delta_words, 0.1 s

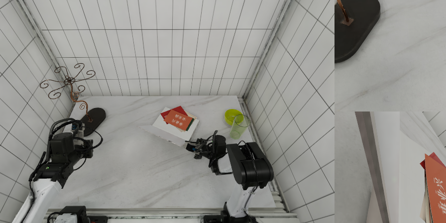R 100 812 473, -76 28 59, 33 -61 72, 4. L -358 695 411, 0 59 81, 100 0 -1, 27. Camera 876, 0 76 65, 100 0 0

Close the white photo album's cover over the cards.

R right 2 up 7 away 3 tipnear 13 cw 1 tipleft 10 close 1 L right 0 open 1
